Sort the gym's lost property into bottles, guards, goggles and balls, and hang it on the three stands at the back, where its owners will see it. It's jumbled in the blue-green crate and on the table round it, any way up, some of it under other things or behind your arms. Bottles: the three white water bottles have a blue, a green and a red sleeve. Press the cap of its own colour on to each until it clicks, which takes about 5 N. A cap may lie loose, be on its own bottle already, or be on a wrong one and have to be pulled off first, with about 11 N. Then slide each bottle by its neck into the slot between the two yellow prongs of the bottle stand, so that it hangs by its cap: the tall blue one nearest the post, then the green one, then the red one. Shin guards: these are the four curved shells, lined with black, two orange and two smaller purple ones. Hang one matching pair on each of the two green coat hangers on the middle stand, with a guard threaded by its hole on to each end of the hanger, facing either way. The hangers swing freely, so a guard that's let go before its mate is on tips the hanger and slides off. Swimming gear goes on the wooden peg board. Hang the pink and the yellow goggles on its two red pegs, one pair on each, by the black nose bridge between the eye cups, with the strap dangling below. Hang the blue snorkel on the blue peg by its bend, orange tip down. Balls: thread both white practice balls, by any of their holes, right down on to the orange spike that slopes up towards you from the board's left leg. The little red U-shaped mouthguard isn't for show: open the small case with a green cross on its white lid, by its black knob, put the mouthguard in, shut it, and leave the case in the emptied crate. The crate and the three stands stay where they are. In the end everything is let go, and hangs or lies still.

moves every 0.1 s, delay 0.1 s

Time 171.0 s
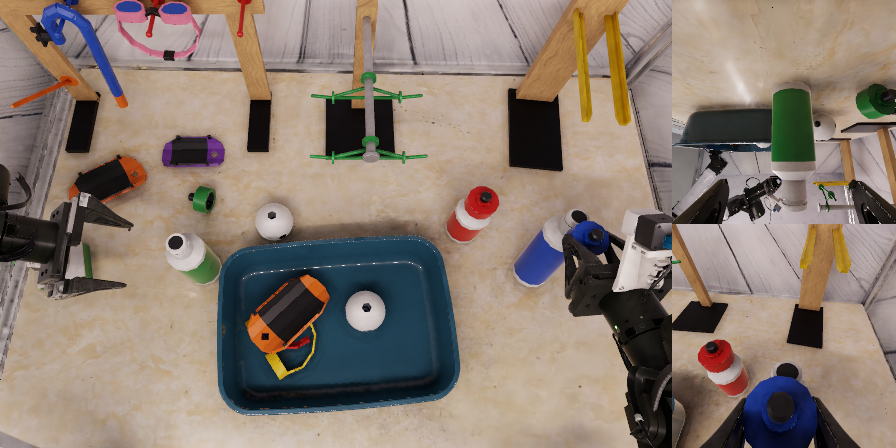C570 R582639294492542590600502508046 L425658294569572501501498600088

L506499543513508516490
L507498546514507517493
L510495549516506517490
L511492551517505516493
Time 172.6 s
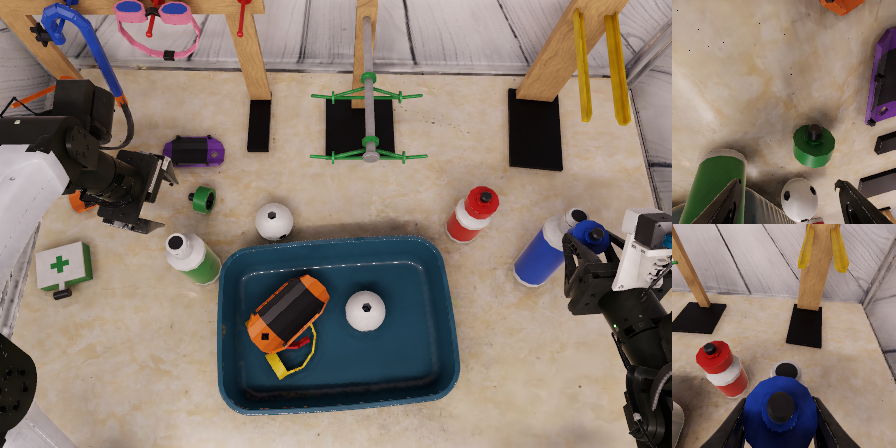C570 R582639294493542590600502507046 L433667318524596512526482595071

L516502519507502493500
L515499517507502493500
L514497516506502493500
L513495515506502493500
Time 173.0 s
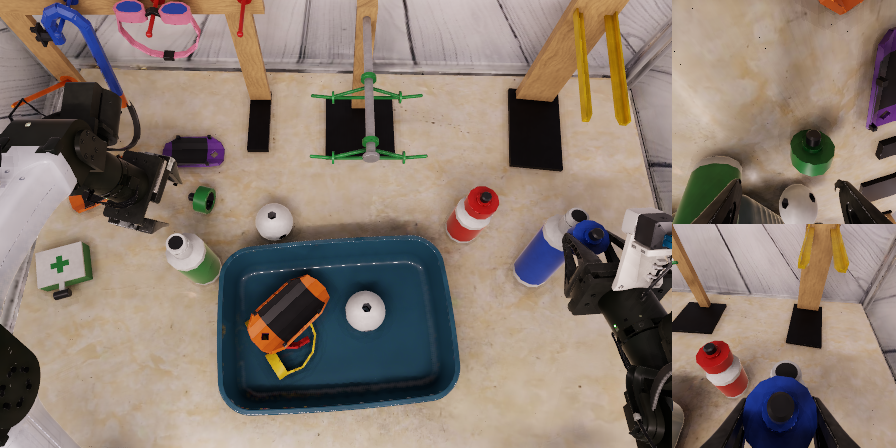C570 R582639294493542590600502507046 L433669319524596512526481595071

L513495515506502493500
L513494515506502492500
L513493515506502492500
L513493514506502493500
L511493511505501494500
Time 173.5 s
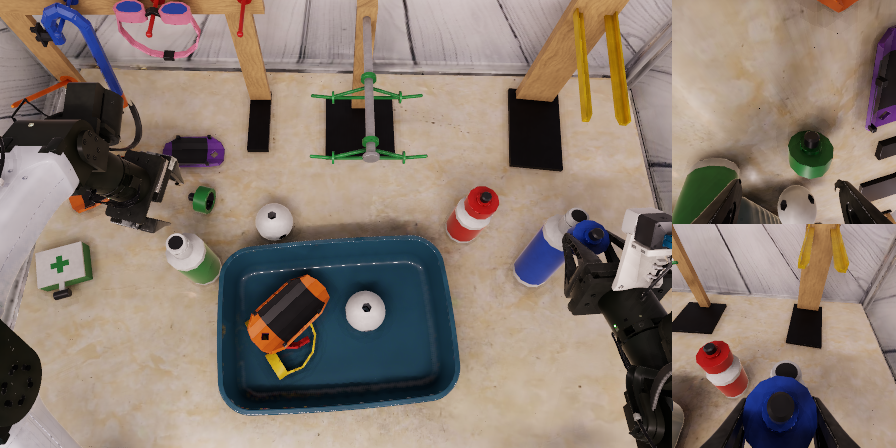C570 R582639294493542590600502507046 L434670320525596513526480595071

L509492509504501495500
L505494506503501497500
L502496502
hold
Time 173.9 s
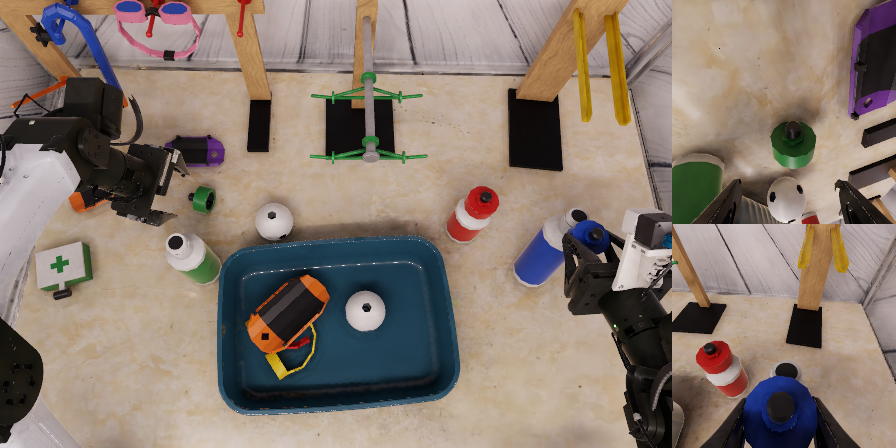C570 R582639294493542590600502507046 L437668322530594517526475593071

L499500498
L499501498
L499501498
L499501498
L499501498
L499501498
L499501498
L499501498
L499500498
R501503495
R503506490
R503506485
R503508480
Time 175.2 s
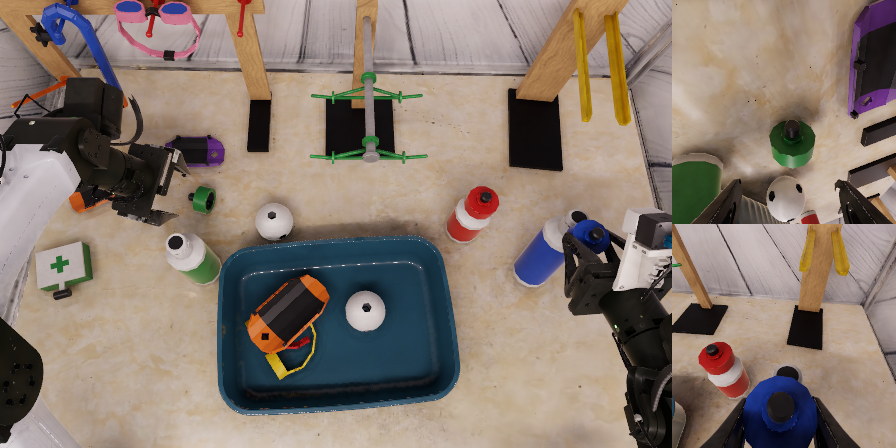C570 R582638294492541591600502508046 L437668322530594517526475593071

R503512477
R502515476496501501490
R501517476496501501490
R501518475495500501490
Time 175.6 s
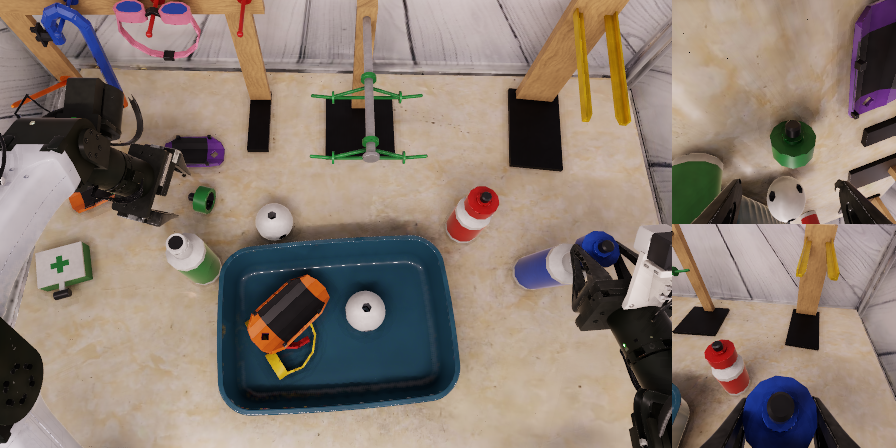C570 R583636289493538592600502507046 L437669322530594516526475593071

R502513474495500501490
R502507474494500501490
R500499480494500501490
R499491487495499501490
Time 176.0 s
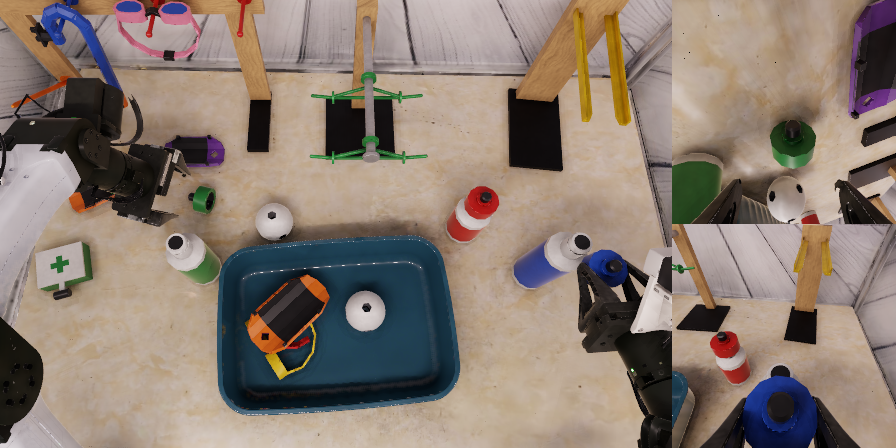C570 R583635282493538592600502506046 L437669322530594516526475593071

R500492493496500501490
R501498495497500500490
R501508495496500501490
R501509495496500501490
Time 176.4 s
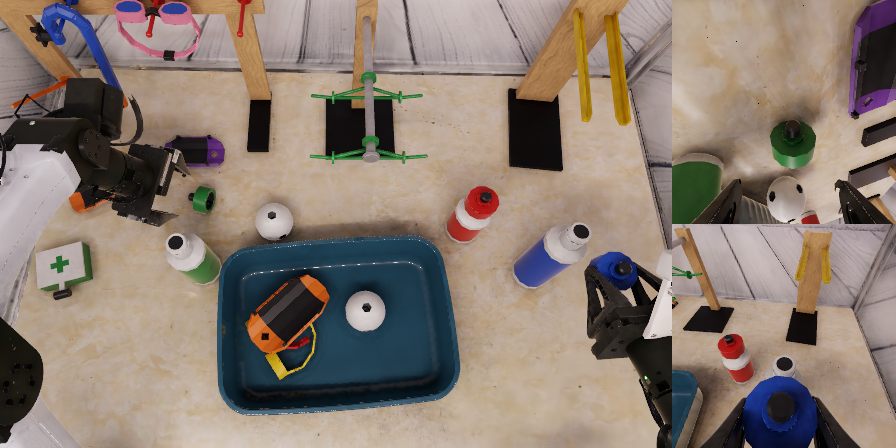C570 R583631281492539592600502507046 L437669322530594516526475593071

R502507496497501500490
R502506496
R502505497
R502504498
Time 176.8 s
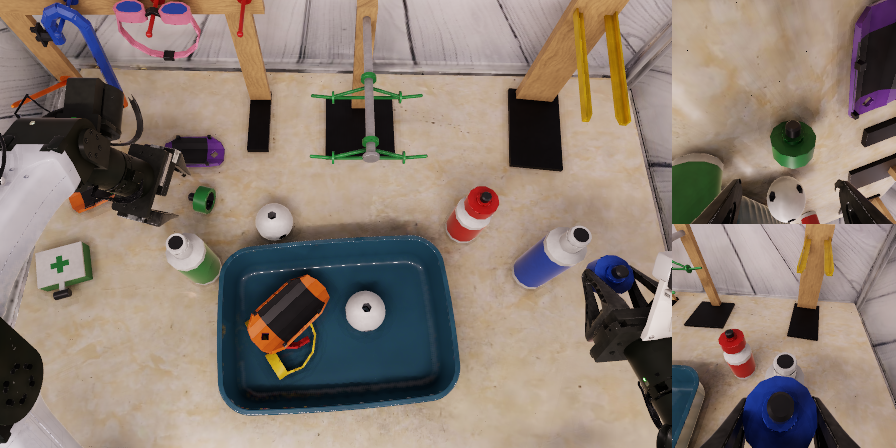C570 R583632280492541591600503508046 L437669322530594516526475593071

R501502499
R501502499
R501502500
R501502500
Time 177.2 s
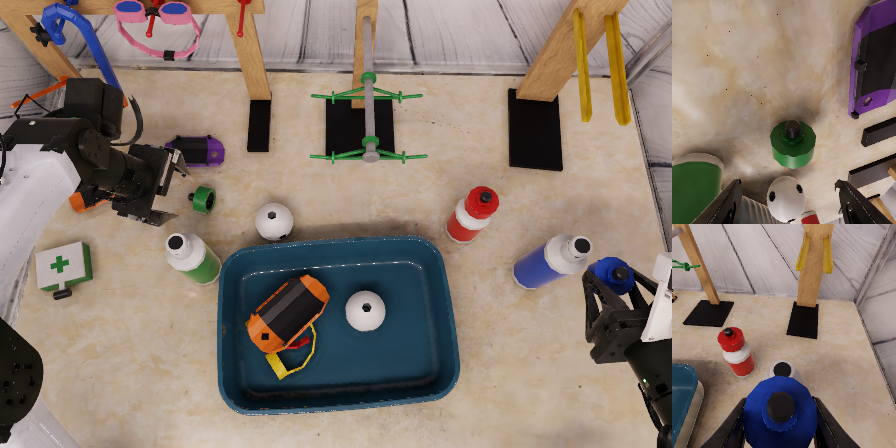C570 R583632280493541591600502507046 L437668322530594517526475593071

R501502500
R500502500
R500502500
R500502500
R499502500
R499502500
hold
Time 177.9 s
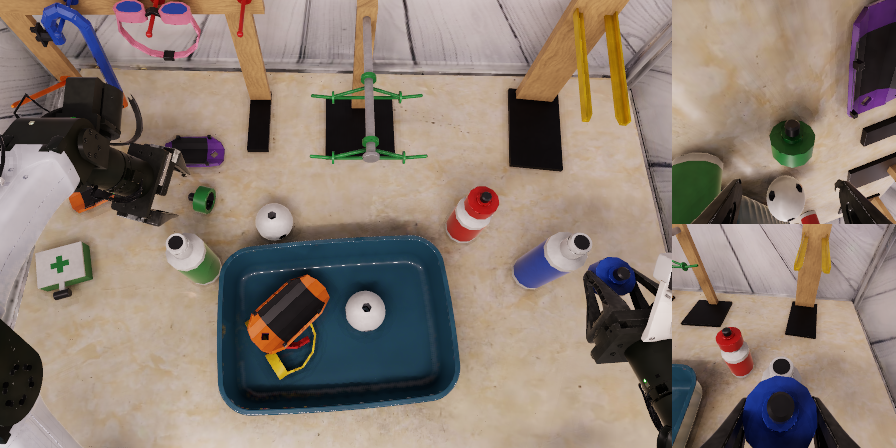C570 R583633280493541591600502506046 L437668322530594517526475593071

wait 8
R499499510500499500490
R497499519500498500490
R496496527
R496493531502498500490
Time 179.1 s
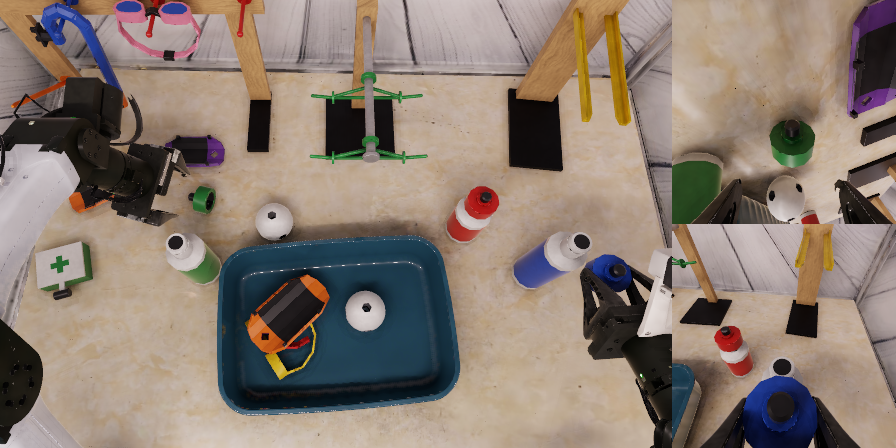C570 R583635282492544590600503507046 L437668322530594517526475593071

R498483532505499500490
R500476531508499499490
R500474527509500499490
R500483519507500499490
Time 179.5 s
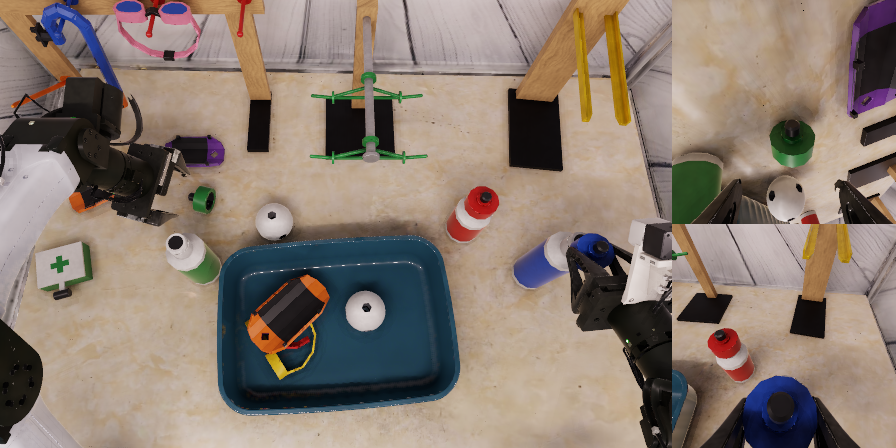C570 R582638290490546588599504509046 L437668322530594517526475593071

R499490512506500500490
R500494508505500500490
R499498507504500500490
R499503505
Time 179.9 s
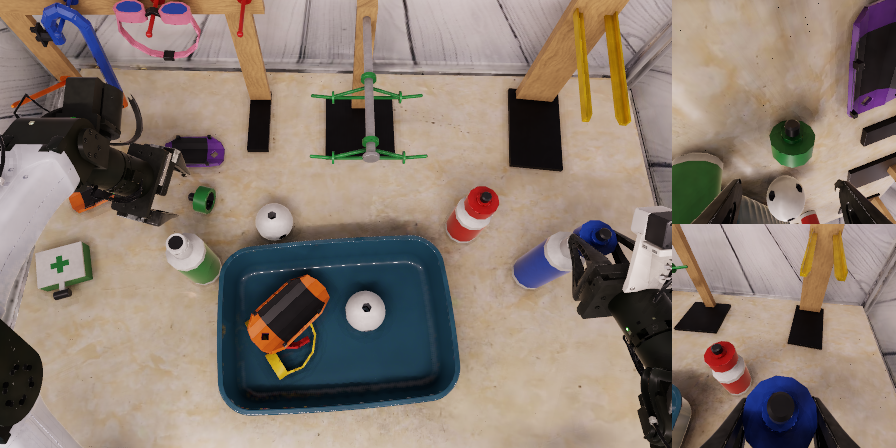C570 R582636293491543590600502509046 L437668322530594517526475593071

R499506504
R498507504
R498505504
R498502504
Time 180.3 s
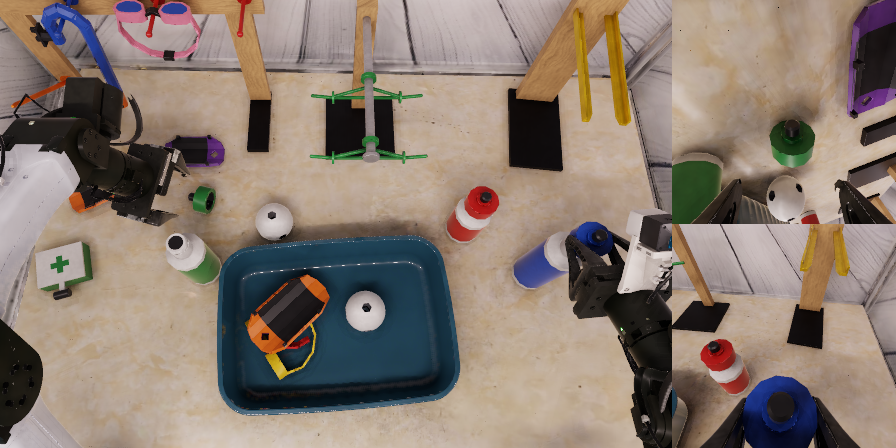C570 R583638293491543590600502509046 L437668322530594517526475593071

R498498504
R498497503
R498498503
R499499502
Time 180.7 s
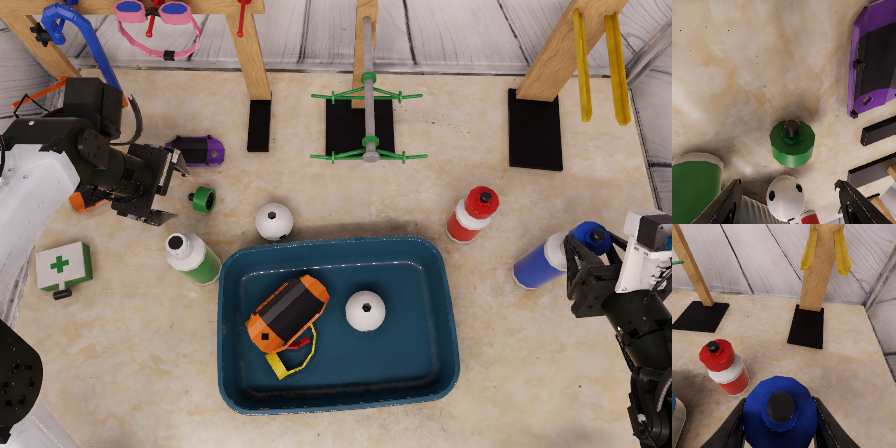C570 R582639294491542590600502509046 L437668322530594517526475593071

hold
hold
hold
hold
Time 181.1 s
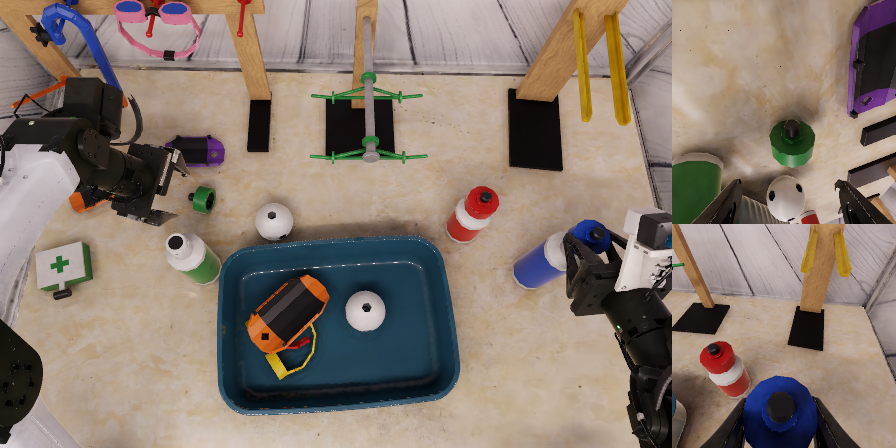C570 R582638294491541591600502509046 L437668322530594517526475593071

hold
R500502500
R500504500
R500504500
R500504500
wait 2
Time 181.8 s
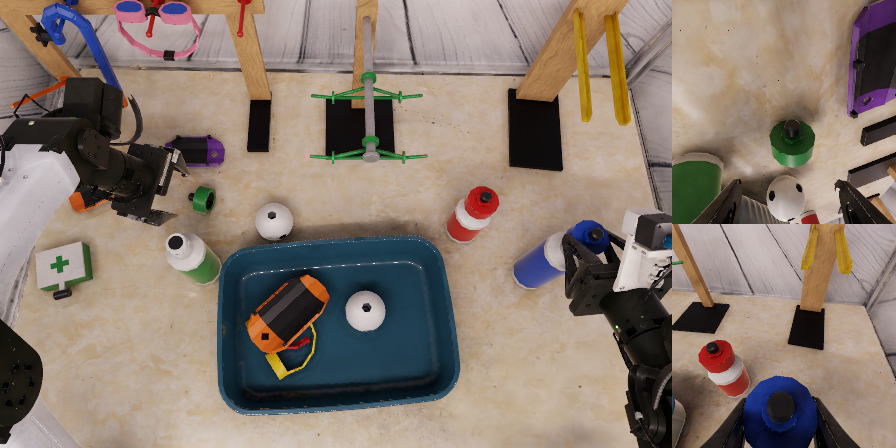C570 R582639294491541591600502509046 L437668322530594517526475593071

R500502500
R500504499
R500505499
R500505500
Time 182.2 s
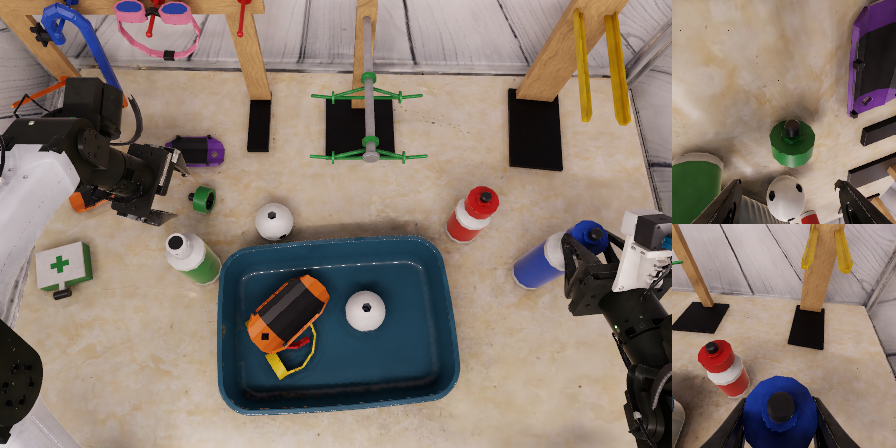C570 R582640294491541591600502509046 L437668322530594517526475593071

R500505500
R500506500
R500505499
R500502500
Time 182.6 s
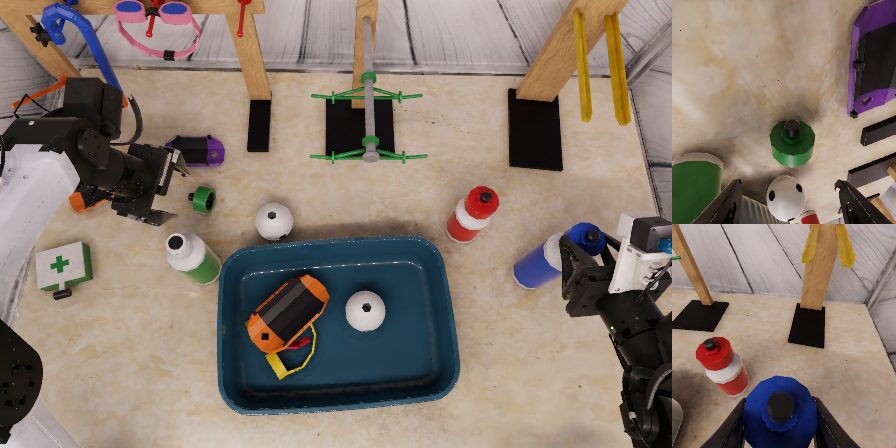C570 R582642294491541591600502509046 L437668322530594517526475593071

hold
hold
R500504499499500500490
R501508498
R501512497497500501490
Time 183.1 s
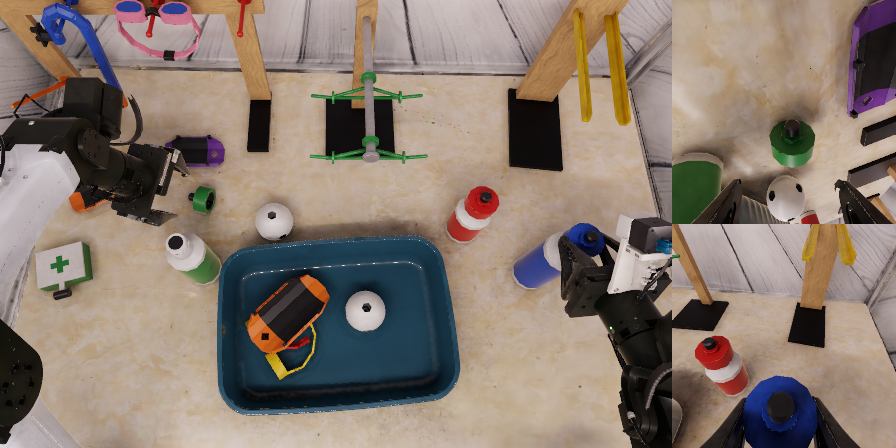C570 R582642294491541591600502509046 L437668322530594517526475593071

R501516496495500501490
R499520494493500502490
R498524492491500502490
R499524492491500502490
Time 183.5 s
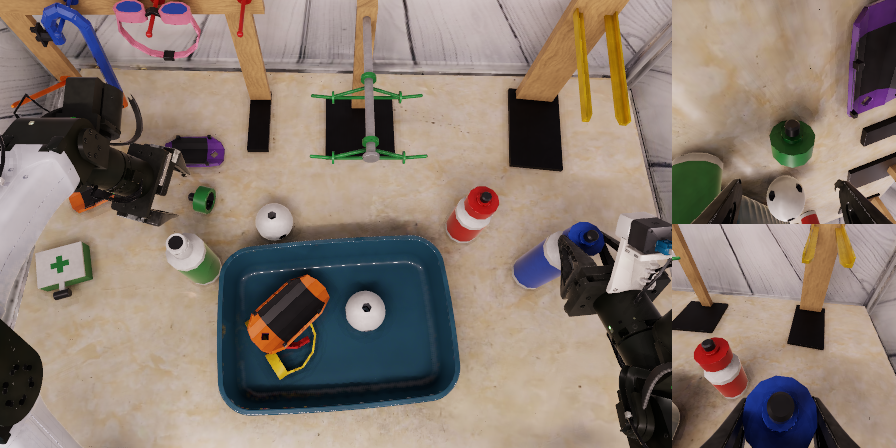C570 R582642295491540591600502509046 L437668322530594517526475593071

R499524492490500502490
R500524492490500502490
R499524491490500502490
R499524491490500502490
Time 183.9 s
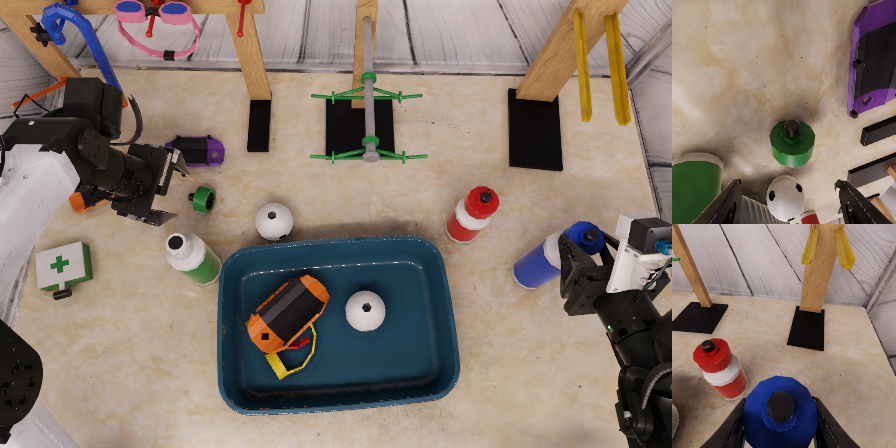C570 R582642295491539592600502509046 L437668322530594517526475593071

R498520493492500502490
R498516494494499501490
R498511496496499501490
R498504498499499500490
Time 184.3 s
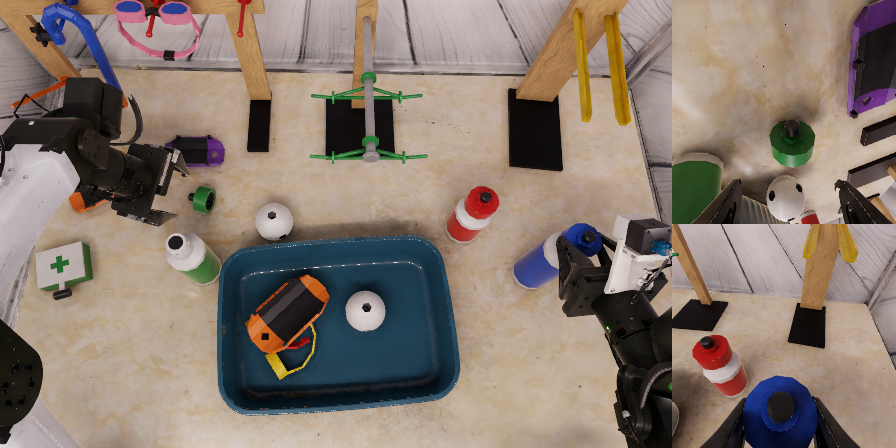C570 R582643294491541591600502509046 L437668322530594517526475593071

R498502499
R498502499
R499502499
R499502499
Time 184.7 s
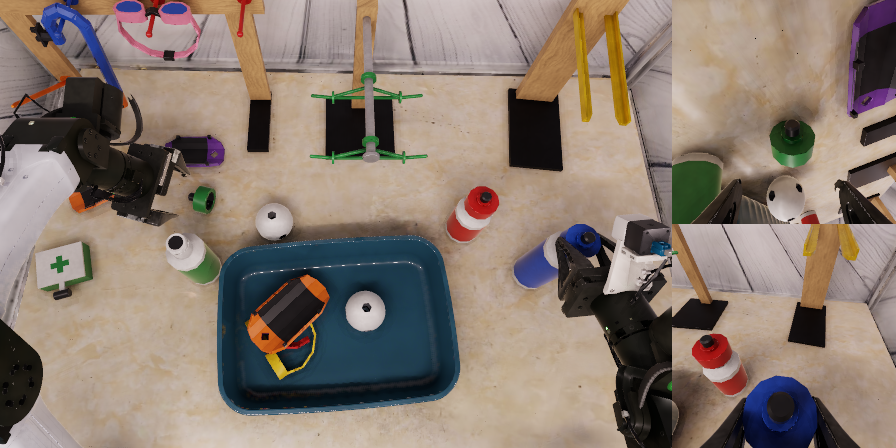C570 R582644294490540591600502510046 L437668322530594517526475593071

R499502499
R499502499
R499502499
R499502499
R499502499
R499502499
R499502499
R499502499
R500502499
R500495499
R501488499
R502472501499502500490
R502456504
R508450517501507500490
R515444531506512499490
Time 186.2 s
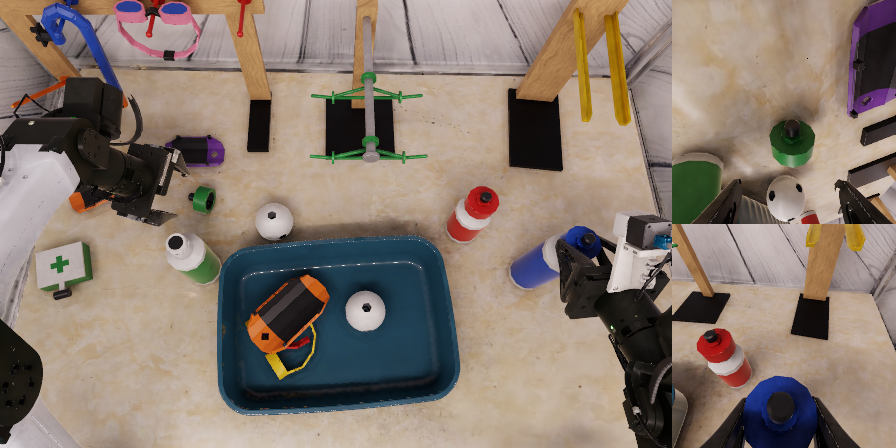C570 R582642294489547587599505510046 L437668322530594517526475593071

R516451533508513498490
R519456537509515498490
R519456539511515497490
R519452542513514497490
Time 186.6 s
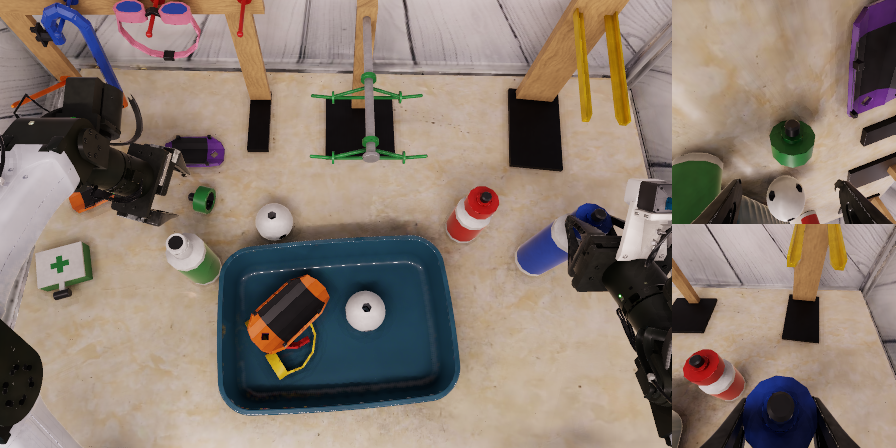C570 R584639301497553585600505501046 L437668322530594517526475593071

R515452533515511497490
R513450531516508498490
R510450531517506498490
R509450533517505498490
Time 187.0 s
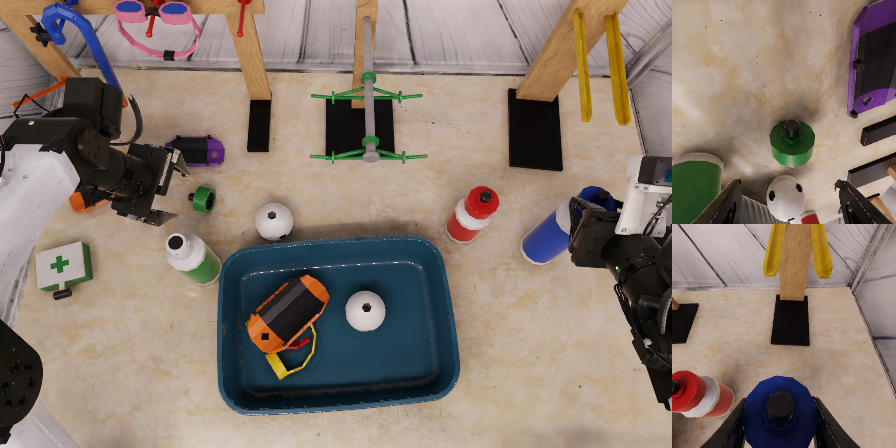C570 R587639307503555583600504493046 L437668322530594517526475593071

R507451532518504497490
R506450529518504497490
R506449528518503497490
R507447528518503498490
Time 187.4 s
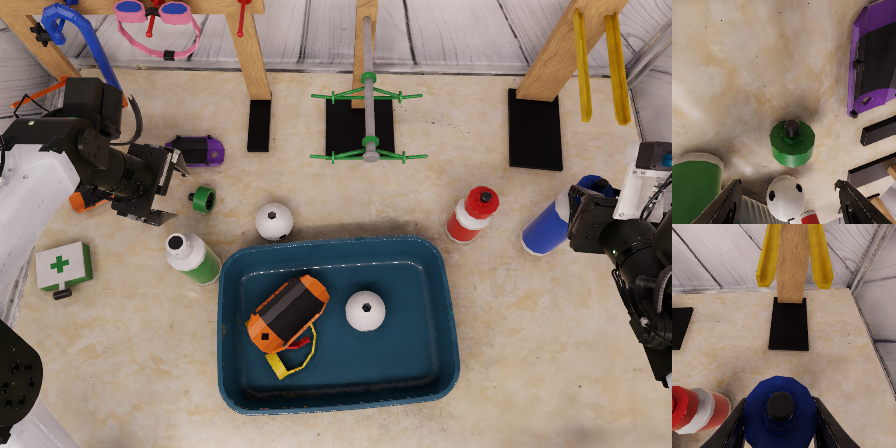C570 R588640311504556583600504492046 L437668322530594517526475593071

R507448528519503498490
R507449528518503498490
R506450524518503497490
R506450522518503497490
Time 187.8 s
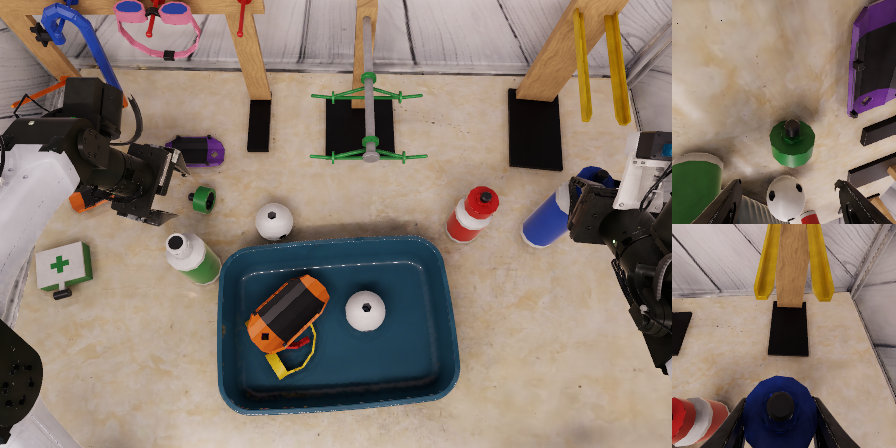C570 R588640314504556583600504492046 L437668322530594517526475593071

R505449519518503497490
R505449519518503498490
R505450519518503498490
R505450519518503498490
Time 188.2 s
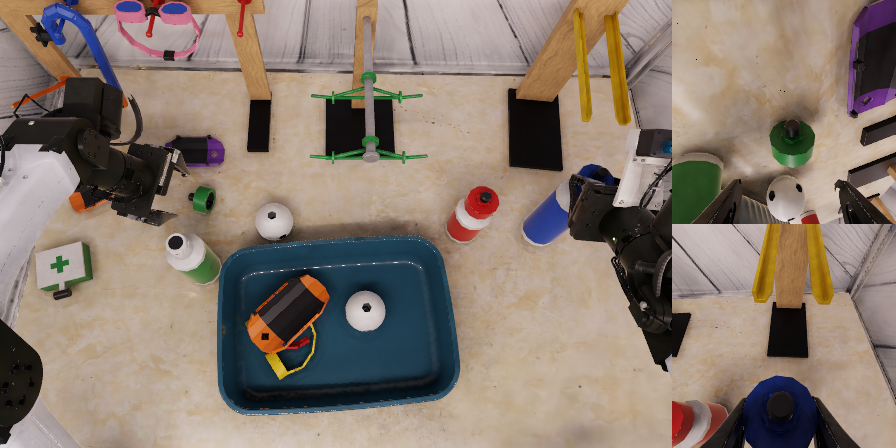C570 R589639315505555583600504492046 L437668322530594517526475593071

R504454517517502498490
R503464513513502498490
R502477507509501499490
R501486503506501499490
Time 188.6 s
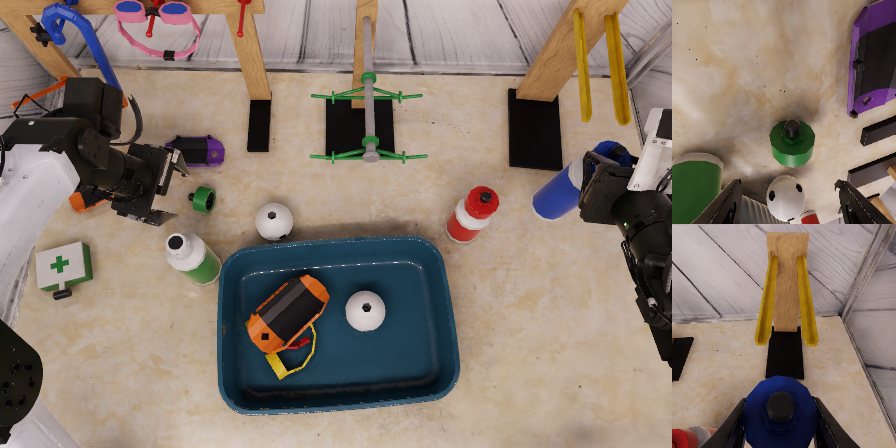C570 R590630319507546589599503490046 L437668322530594517526475593071

R501492501503500499490
R500496499
R500498498
R500498498
